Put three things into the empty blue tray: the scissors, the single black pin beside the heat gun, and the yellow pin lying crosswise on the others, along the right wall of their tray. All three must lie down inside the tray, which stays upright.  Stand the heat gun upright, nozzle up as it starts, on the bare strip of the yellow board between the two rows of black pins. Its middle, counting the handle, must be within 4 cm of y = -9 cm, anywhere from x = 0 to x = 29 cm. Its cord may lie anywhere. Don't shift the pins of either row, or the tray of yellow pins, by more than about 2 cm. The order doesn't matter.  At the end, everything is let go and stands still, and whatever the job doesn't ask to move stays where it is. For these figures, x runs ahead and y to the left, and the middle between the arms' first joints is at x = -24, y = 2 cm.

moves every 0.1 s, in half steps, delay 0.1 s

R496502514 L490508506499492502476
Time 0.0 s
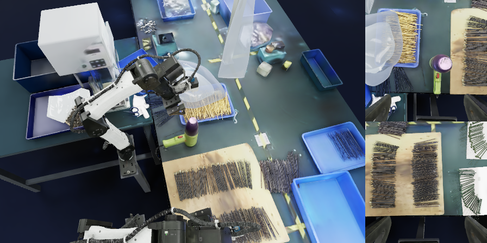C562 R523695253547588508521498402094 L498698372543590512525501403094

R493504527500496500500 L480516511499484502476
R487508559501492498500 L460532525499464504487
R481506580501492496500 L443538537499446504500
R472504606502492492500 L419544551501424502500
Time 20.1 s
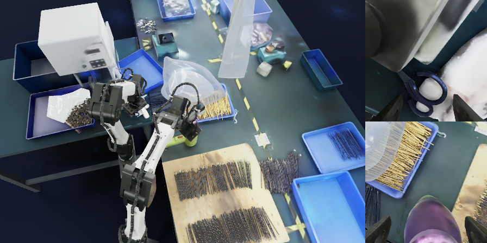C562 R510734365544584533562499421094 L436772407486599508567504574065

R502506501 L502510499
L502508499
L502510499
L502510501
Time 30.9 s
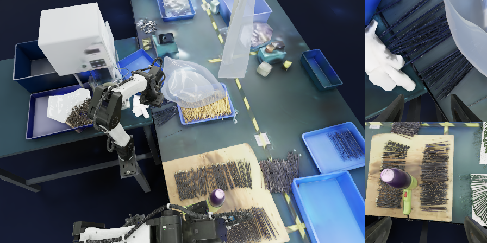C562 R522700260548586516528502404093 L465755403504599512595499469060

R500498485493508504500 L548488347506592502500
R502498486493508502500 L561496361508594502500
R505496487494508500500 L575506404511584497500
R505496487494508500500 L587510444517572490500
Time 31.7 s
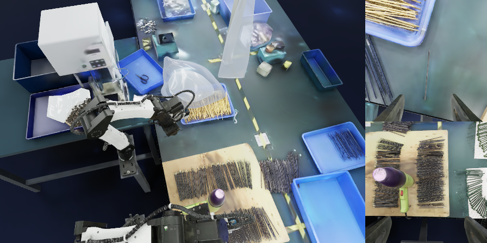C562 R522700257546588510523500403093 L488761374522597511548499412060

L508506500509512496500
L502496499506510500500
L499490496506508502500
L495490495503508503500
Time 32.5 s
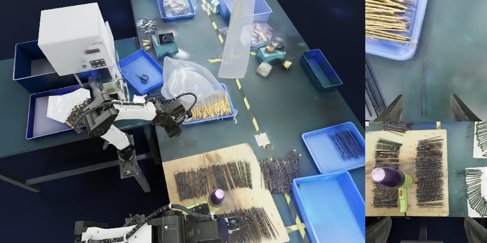C562 R522700257546588510522499403093 L491764375526596513543500410060

L488492497
L492490500
L496492501
L497494503
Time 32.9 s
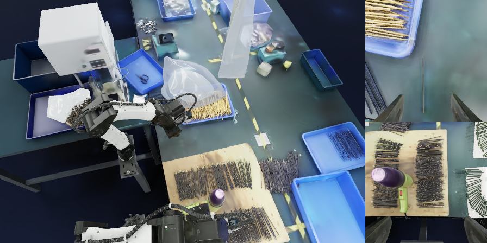C562 R522700257546588510522499403093 L490763374525596512541501409060

L501496504
L501496504
L503496505
L503496505
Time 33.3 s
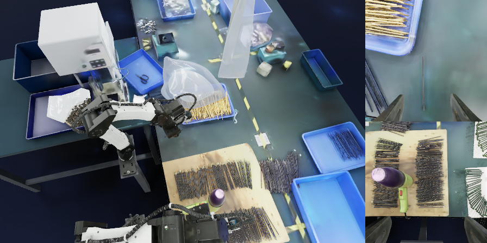C562 R522700257546588510522499403093 L490763374525596512541501409060

L505496503
L505496503
L503496503
L504498501
hold
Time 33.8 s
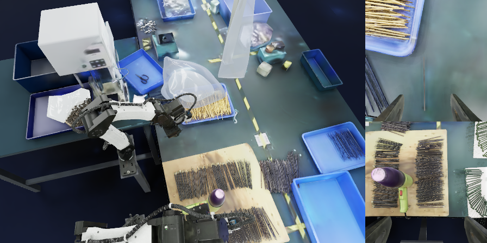C562 R522700257546588510522499403093 L490763374525596513541502409060

hold
L497510503497498505467
L492522506496498509467
L488536507492498516482
L481552508488500522500
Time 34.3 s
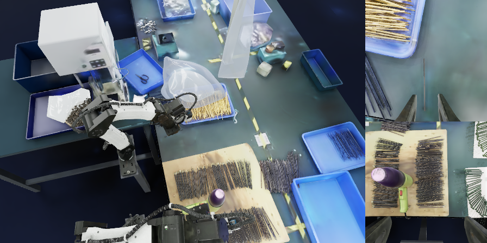C562 R522700257546588510522499403093 L490763374524596513541502409028

L482552506488500522500
L484542506491500518500
L491536504492500514500
L493534504493500513500
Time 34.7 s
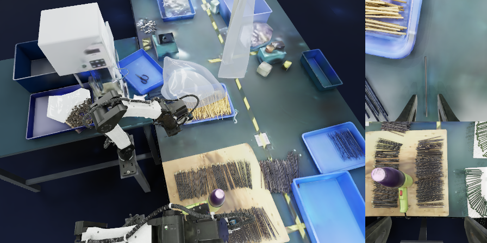C562 R522700257546588510522499403093 L489769375516598509541501409027

L491534504493498513500
L489534501493498513500
L491528504493498511500
L491522504496498507500
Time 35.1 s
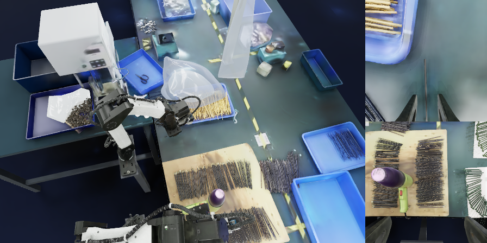C562 R522700257546588510522499403093 L489771375512599506540501408027

L491518504497498505500
L489516501497498505500
L489516501497498505500
L489516501497498505500
L491514502497498505500
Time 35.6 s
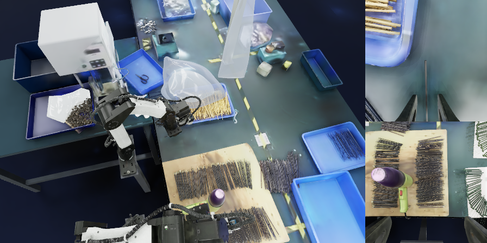C562 R522700257546588510522499403093 L489772375511599506541501409027

L494510500
L496510499
L496508499
L496506499498500501474
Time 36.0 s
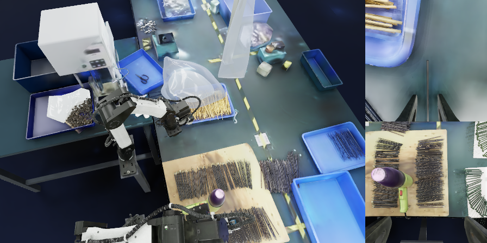C562 R522700257546588510522499403093 L489773375510599505541501409027

L494504498498500501474
L495504497498500501491
L497504495
L497498495
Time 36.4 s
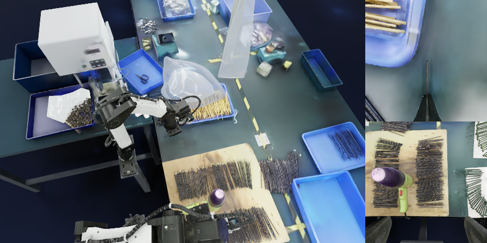C562 R522700257546588510522499403093 L489773376509599506541502409000

L497492495
L497470495
L497446495
L497440495
L494440492
L488458489
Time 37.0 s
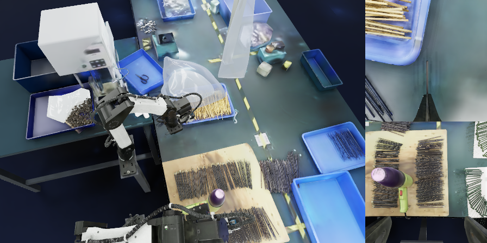C562 R522700257546588510522499403093 L490768377509599506541502409000

L487474488
L488484489
L492484492
L496484493
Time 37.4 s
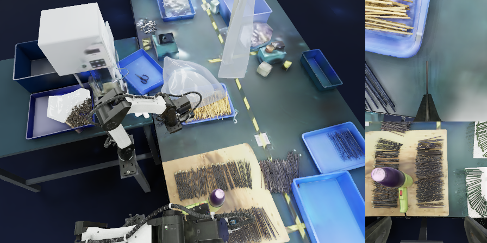C562 R522700257546588510522499403093 L489766376508600505541501409000

L496484493
L497486495
L499490498
L501494498
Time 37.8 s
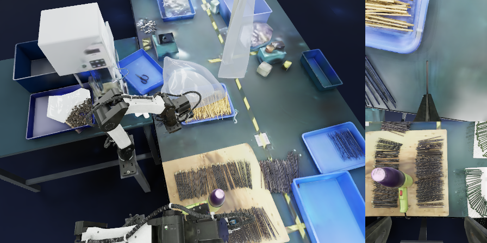C562 R522700257546588510522499403093 L488764376508600505541501409000

hold
hold
hold
hold
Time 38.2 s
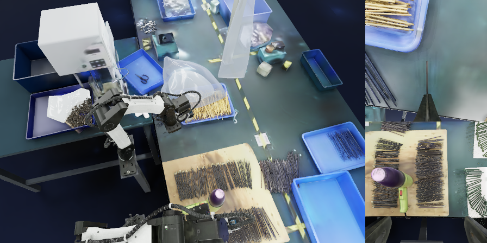C562 R522700257546588510522499403093 L488763376508600505541501409000

L496498501500494500500
L489494503500486500500
L471484509501470498500
L457478516501454498500
L435472520500434500500
L416474520497420503500
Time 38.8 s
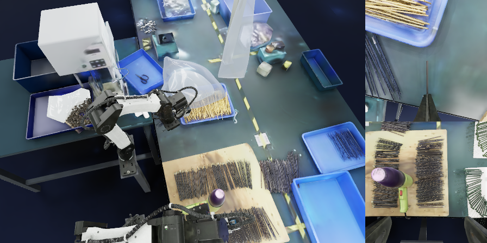C562 R522700257546588510522499403093 L485759379511599508553501415000

L402478528497410505500
L395480537494404507500
L399488571496404509500
L405490602496406509500
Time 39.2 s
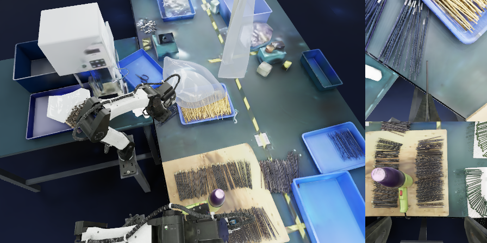C562 R522700257546588510522499403093 L473753386510599511584498445000

L426492634500416508500
L440500652500426508500
L450510654500440508500
L455512658500450506500
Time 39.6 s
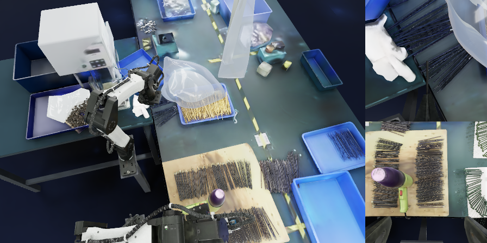C562 R522700257546588510522499403093 L462749407504599513599498486000

L460514661502464507500
L466516665502474507500
L469522661502482509500
L468528655498488508500
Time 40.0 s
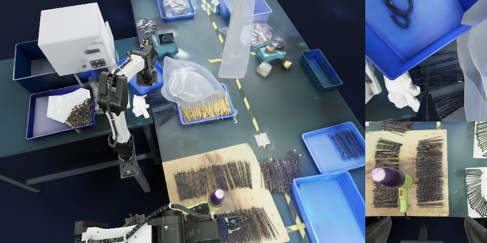C562 R522700257546588510522499403093 L457748436502599517600497505000

L471542643496492509500
L476556634492494508500
L489584598487494509500
L499606568483494508500
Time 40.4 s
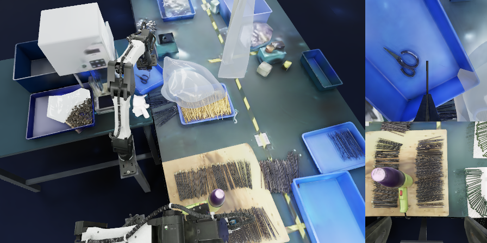C562 R522700257546588510522499403093 L455750463501598521599496511000

L507616529481496510500
L509610513483494508500
L510592503486494507500
L509578504490494506500
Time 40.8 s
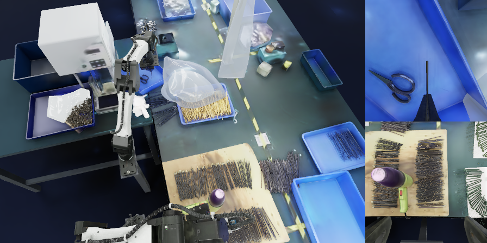C562 R522700257546588510522499403093 L455762470500599515599498512000

L513568507495494505500
L513566505495494505500
L513558505497494505500
L513552505497496505500
